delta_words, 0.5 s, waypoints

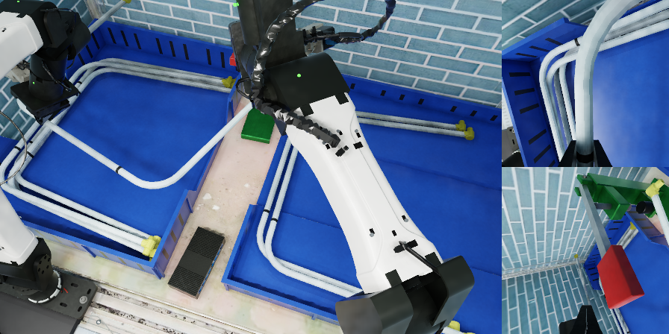R -8 416 491, -18 47 86, 18 88 -44, 0. L -441 614 502, -46 88 -7, 52 34 79, 13. Camera 800, -1 85 52, 100 1 0

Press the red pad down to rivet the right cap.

R left 6 up 8 away 10 tipaway 3 tipleft 1 L right 0 tipaway 0 close 13
